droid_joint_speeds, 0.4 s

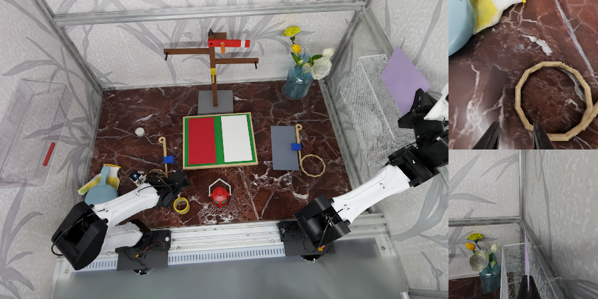R joints -66 64 70 2 -56 7, 253 -530 472, 98 -17 9, -17 -99 0, 1. L joints -44 71 30 -52 -40 -96, 180 281 54, 41 49 -77, 78 -63 1, 33. Camera -135 4 987, 45 -2 -89, -7 -100 -1

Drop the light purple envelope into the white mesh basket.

[-0.01, -0.03, -0.16, 0.14, -0.02, -0.01, 1.00, 0.00, 0.00, 0.00, 0.00, 0.00, 0.00, 0.64]
